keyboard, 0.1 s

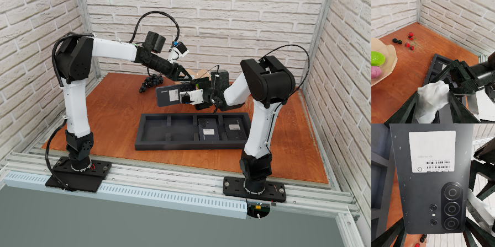R 32 544 970, -56 29 77, -7 -95 30, 79. L 7 482 979, 86 49 13, 29 -27 -92, 49. Camera 701, 0 59 81, 100 0 0

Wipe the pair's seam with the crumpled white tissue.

R> a1 s1 x41 L> a13 s5 q1 x43
